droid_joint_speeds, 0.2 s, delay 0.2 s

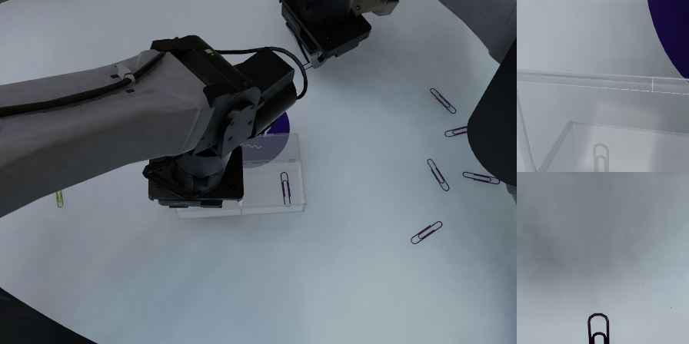R joints 29 141 133 -83 0 90, 412 -77 56, -2 -1 -100, -88 -48 2, 9. L joints -47 113 76 -61 -7 -48, 238 92 18, 0 20 -98, 1 -98 -20, 13. Camera 55 18 567, 36 -2 -93, -4 -100 0

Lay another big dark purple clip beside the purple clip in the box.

[0.00, 0.00, 0.00, 0.00, 0.00, 0.00, 0.96, -0.03, -0.11, 0.34, -0.46, 0.01, -0.03, 0.87]
